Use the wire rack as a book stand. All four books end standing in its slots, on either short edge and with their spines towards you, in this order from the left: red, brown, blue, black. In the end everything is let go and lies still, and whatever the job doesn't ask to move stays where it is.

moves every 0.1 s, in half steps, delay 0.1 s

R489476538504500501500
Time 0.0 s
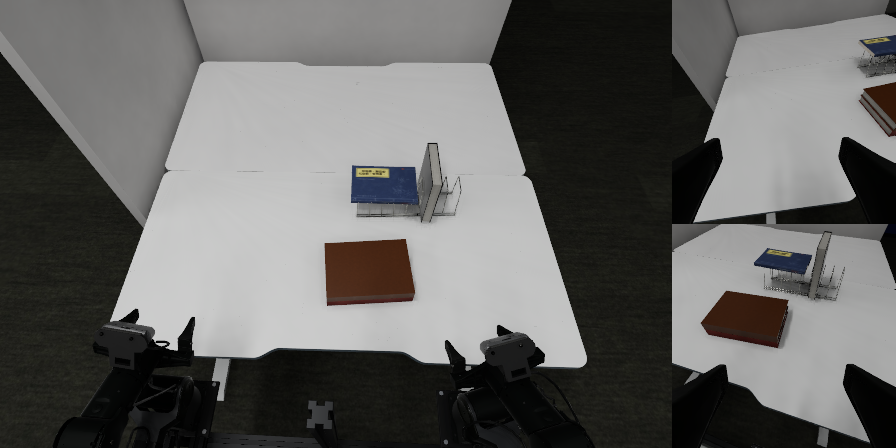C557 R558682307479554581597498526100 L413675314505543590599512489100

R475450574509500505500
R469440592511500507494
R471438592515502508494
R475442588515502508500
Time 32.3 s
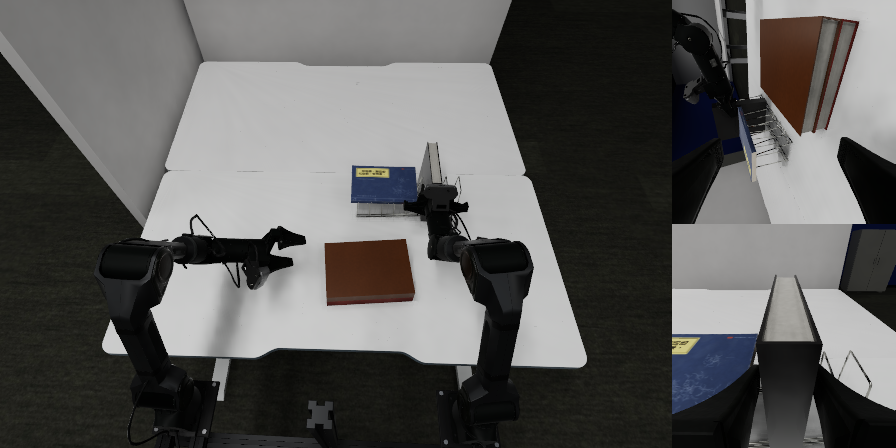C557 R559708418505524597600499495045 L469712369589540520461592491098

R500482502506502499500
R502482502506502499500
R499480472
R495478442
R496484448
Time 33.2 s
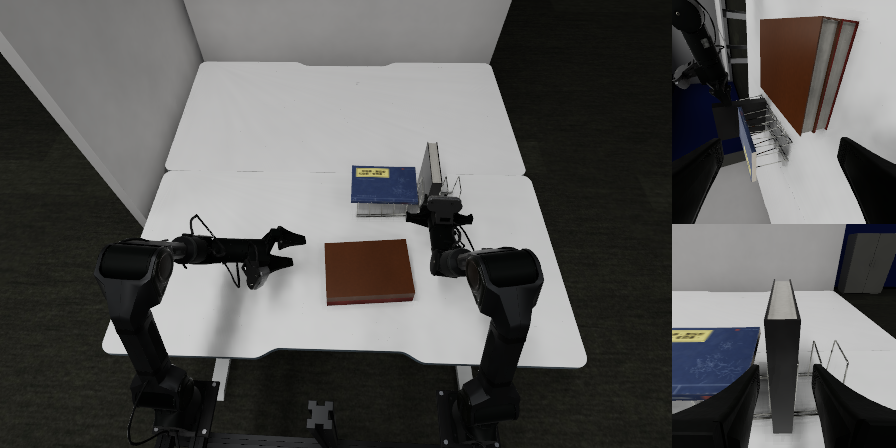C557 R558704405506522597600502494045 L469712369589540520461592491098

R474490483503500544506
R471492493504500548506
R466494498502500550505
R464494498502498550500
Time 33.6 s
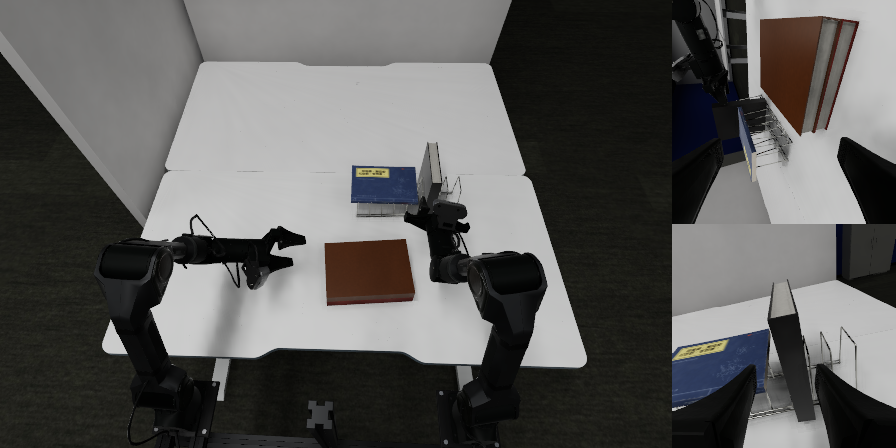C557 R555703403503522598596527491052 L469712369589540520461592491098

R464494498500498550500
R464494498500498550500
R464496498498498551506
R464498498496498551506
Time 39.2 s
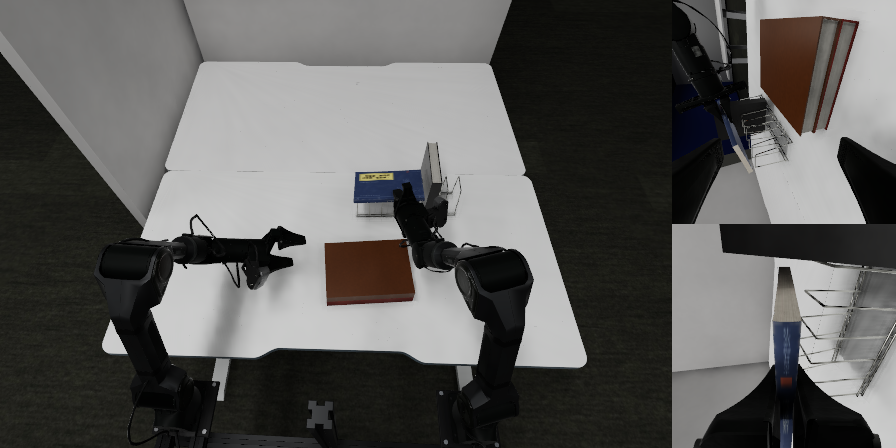C557 R533701408482527595515596476011 L469712369589540520461592491098

R486442453514494454490
R494446454514496454490
R499448456514496452490
R505454457514494452490
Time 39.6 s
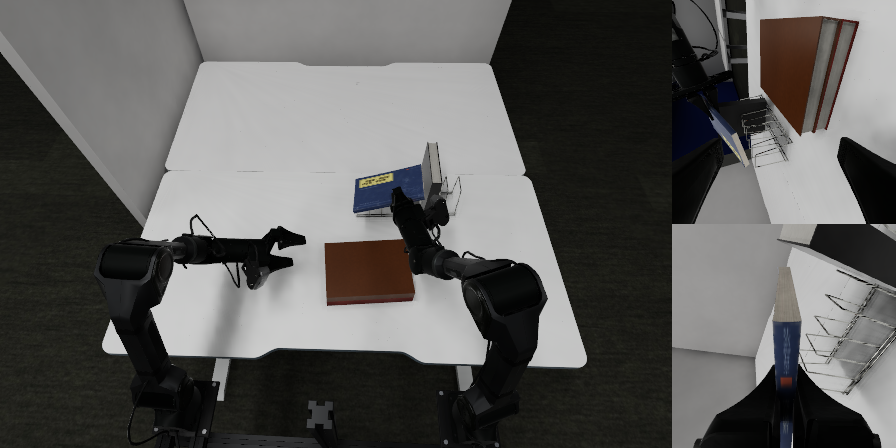C557 R532694401485527595539590481011 L469712369589540520461592491098

R509456459512494452490
R515462460512494452490
R517468462512496452490
R518474464512496452490
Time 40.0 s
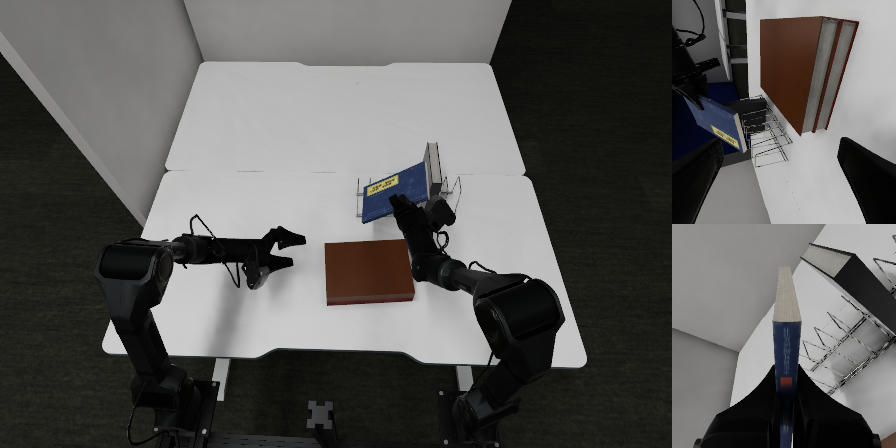C557 R535690394489527596562577486011 L469712369589540520461592491098

R518478468510494452490
R519480472512494452490
R519482475512494452490
R522488481512496450490
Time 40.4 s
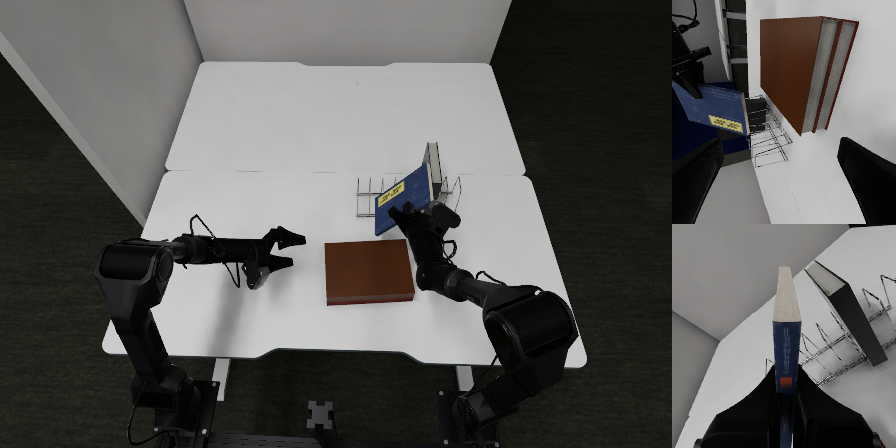C557 R539691389491529595580559490011 L469712369589540520461592491098

R523488487512496450490
R522490495512496452490
R522492499512496452490
R527496509512496452490
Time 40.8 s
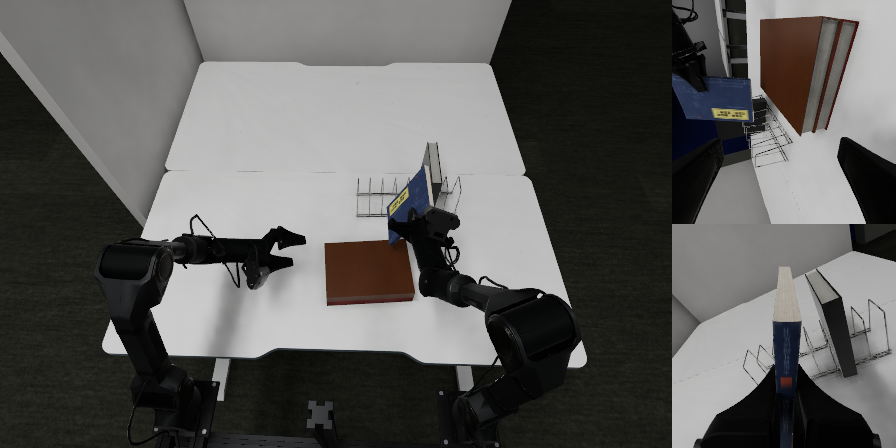C557 R542692387494529596593536494011 L469712369589540520461592491098

R526500513511496454490
R520500512508498465490
R511496511507496471490
R509494511509496473490
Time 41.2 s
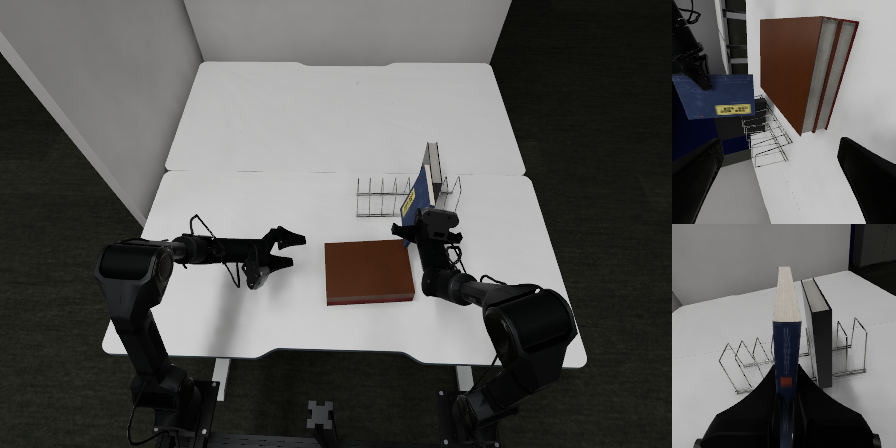C557 R546695388498530595598518496011 L469712369589540520461592491098

R510492513509496475490
R508490515509496477490
R506488515509498479490
R506486517509498479490
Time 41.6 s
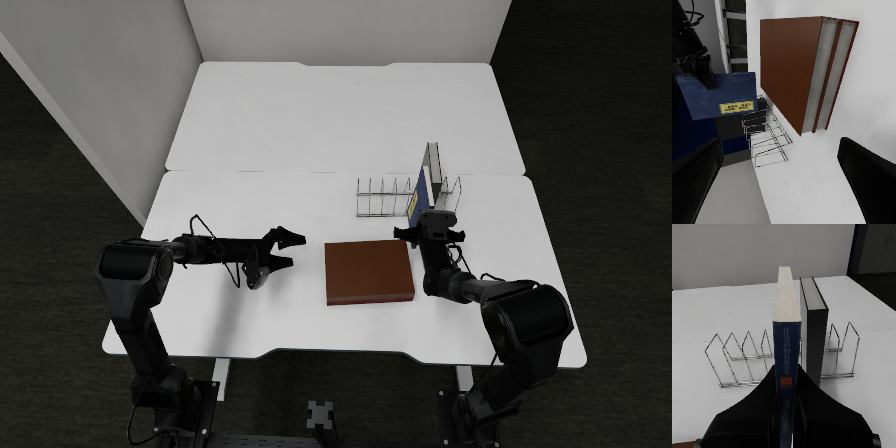C557 R548697389500531595600506498011 L469712369589540520461592491098

R504480514510498485490
R501478512511500491490
R499478510511500495490
R497476508512500497490
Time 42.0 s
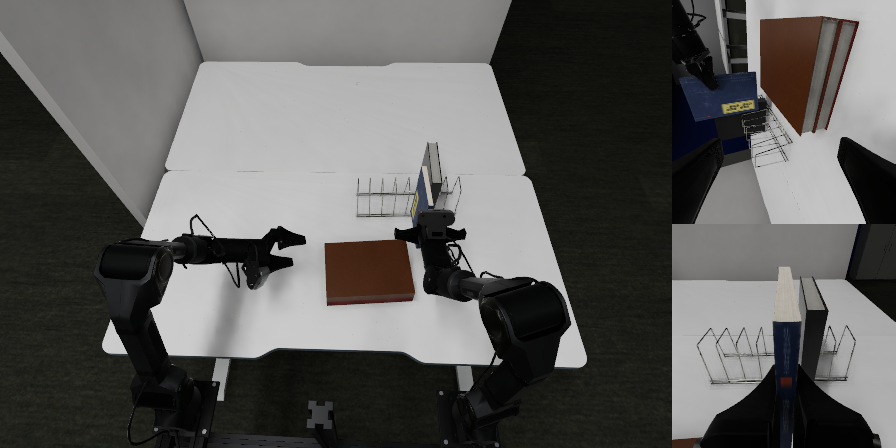C557 R548698390501531595600501499011 L469712369589540520461592491098

R497476508510500497490
R497476508510498497490
R497480506508498499490
R498486502506500499490
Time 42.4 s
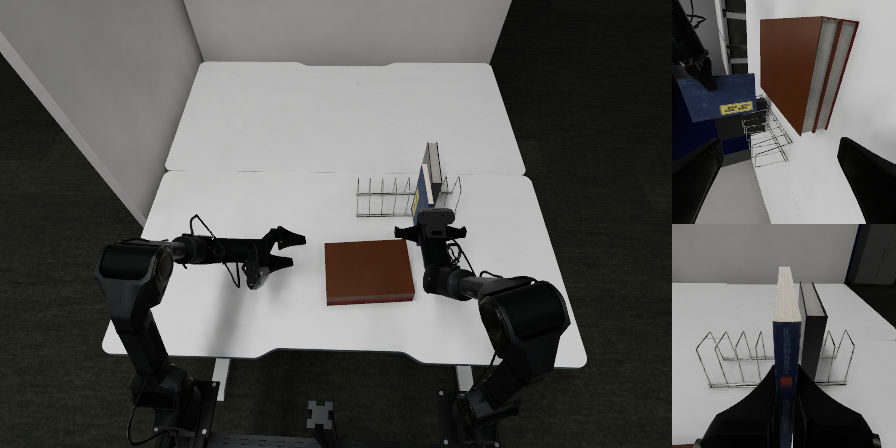C557 R548696391501528596600500499011 L469712369589540520461592491098

R498492502
R498496500
hold
hold
